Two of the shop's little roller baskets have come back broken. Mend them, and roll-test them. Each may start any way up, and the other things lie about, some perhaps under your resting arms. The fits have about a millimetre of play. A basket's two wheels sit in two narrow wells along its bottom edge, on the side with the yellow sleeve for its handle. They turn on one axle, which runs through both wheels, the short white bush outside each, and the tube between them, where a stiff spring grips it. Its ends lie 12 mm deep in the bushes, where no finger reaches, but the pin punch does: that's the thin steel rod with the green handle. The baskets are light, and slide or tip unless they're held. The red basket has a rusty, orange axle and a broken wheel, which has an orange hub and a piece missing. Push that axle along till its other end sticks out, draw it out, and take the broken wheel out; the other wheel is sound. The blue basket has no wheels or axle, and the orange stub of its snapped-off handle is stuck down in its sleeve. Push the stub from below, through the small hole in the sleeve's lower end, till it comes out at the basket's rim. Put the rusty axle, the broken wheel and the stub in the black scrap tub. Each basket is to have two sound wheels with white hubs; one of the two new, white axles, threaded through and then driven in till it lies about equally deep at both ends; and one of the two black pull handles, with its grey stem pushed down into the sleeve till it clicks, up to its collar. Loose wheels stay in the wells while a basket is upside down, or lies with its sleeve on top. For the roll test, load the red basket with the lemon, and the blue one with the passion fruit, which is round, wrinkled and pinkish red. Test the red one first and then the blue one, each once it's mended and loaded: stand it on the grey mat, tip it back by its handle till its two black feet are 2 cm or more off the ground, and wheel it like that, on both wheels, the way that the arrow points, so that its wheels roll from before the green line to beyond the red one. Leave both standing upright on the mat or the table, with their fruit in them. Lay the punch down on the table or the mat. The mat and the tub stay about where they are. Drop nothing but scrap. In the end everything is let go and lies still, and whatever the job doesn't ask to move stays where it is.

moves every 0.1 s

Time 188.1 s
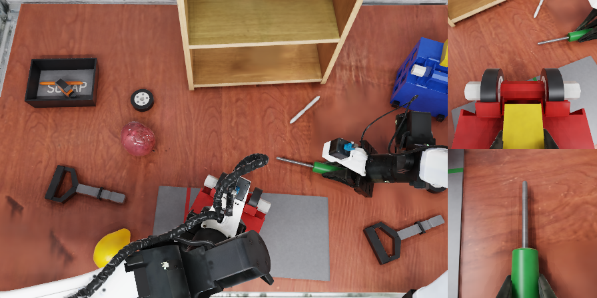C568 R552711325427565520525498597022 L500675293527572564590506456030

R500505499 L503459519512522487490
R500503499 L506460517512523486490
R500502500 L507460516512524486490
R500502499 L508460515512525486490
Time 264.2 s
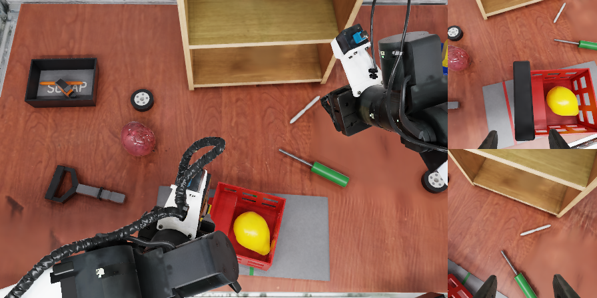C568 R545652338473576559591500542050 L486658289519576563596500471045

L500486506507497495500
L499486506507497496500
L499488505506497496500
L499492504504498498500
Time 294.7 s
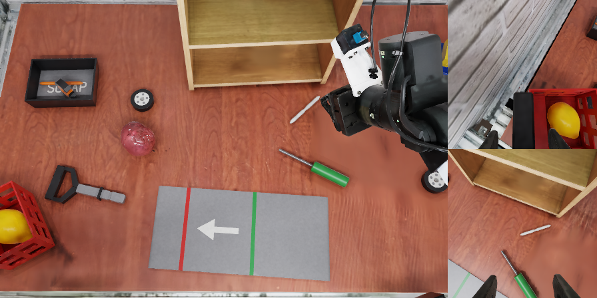C568 R545652338473576559591500542050 L375661279465573559586500551044

L502501500
L502502500
L502502500
L502502500
L502501500
L502501500
L502501500
L505494494
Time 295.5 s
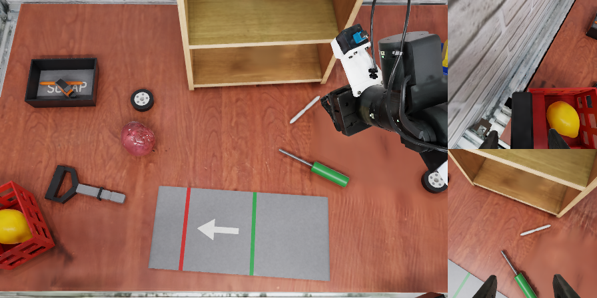C568 R545652338473576559591500542050 L376662279466574558586499551044

L508486488
L516474491499502500500
L525466499498505500500
L526473504499506499500
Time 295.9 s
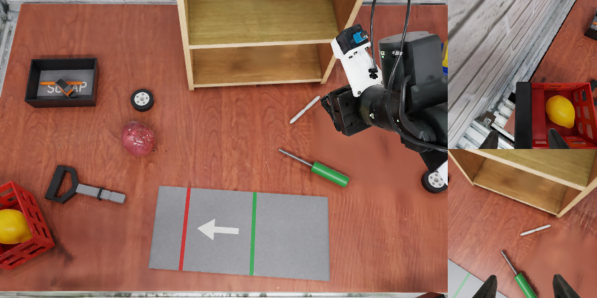C568 R545652338473576559591500542050 L378654276465574557586501551044

L529481514498506498500
L531489523496506496500
L531488530495506496500
L518489517496500498500
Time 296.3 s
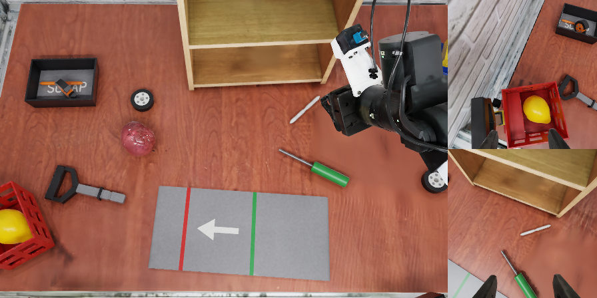C568 R545652338473576559591500542050 L389649285476576560593501537044

L513493515495496499530
L514497518494496498530
L521496527494500499515
L510494518496496500500
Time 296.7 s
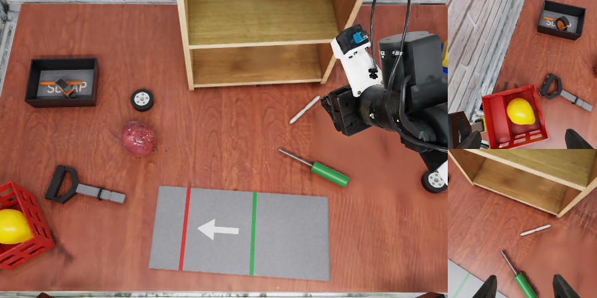C568 R545652338473576559591500542050 L398647293481579558596501529074

R505500502500499497500 L506497518496494501500
R510499504500498494500 L508500522496495501500
R513499505499498492500 L516500531496499501500
R511499505499498493500 L507497523498496502500
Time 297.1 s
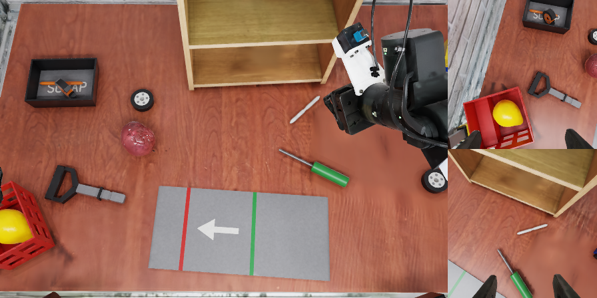C568 R547652339474577558590497544050 L405649301487585552597501524074

R517500506499498490500 L505498525499495503500
R522501506499497487500 L509499527500496503500
R528500509498496484500 L516499534499500503500
R522500507499497487500 L509498527501498502500
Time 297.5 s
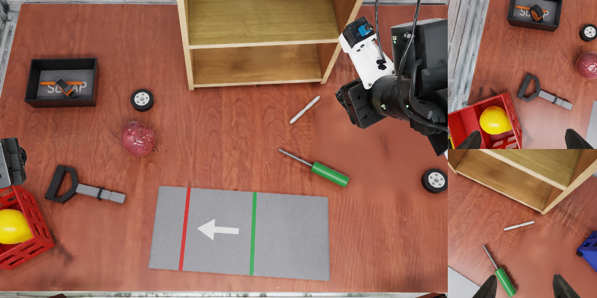C568 R553652342481580558588488546050 L411652309490588547598501519074

R522502506498496486487 L507501528501497503500
R524505505498496485487 L510503529501498503500
R529505508498496483493 L517506536499502502500
R523505506498497486500 L510504529
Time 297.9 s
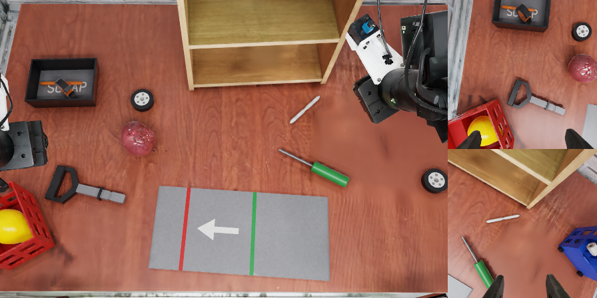C568 R559653344489582556584477549038 L417656317492590543599502514074

R523505506498496486500 L510505529501499502500
R525505506498496485500 L513506530502500503500
R530506509498496483500 L518510536501502502500
R523505506498497486500 L511507529
